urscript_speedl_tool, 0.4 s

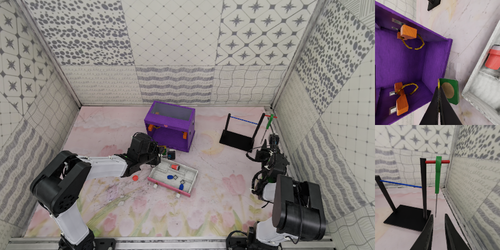R 351 723 490, 24 11 96, 97 -11 -23, 21. L -116 801 509, 45 59 67, 2 74 -67, 2. Camera 884, 0 78 63, 100 -1 0

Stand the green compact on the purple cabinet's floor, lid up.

speedl(in_tool([0.000, 0.000, 0.000, 0.00, 0.00, 0.00]), a=5) # right
rq_move(196) # right
speedl(in_tool([-0.012, -0.005, 0.047, 0.00, 0.01, -0.01]), a=5) # left
rq_move(255) # left
